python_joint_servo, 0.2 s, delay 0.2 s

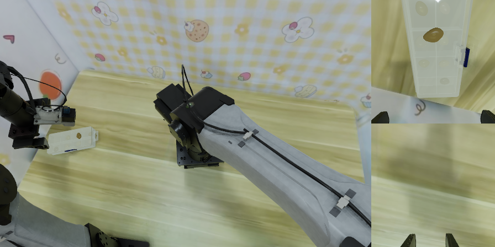R joints 47 107 87 -71 0 37, 238 18 102, -1 -1 -100, 17 -99 1, 30. L joints 38 111 89 -68 -5 111, 279 463 92, -5 7 -100, -96 -28 2, 91. Camera 101 11 615, 41 10 -91, 11 -99 -6
right.servo_j([0.813, 1.869, 1.516, -1.234, 0.005, 0.639])
right.gripper.move(0.030)
left.servo_j([0.659, 1.930, 1.553, -1.192, -0.081, 1.945])
left.gripper.move(0.091)

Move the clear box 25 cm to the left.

finish()
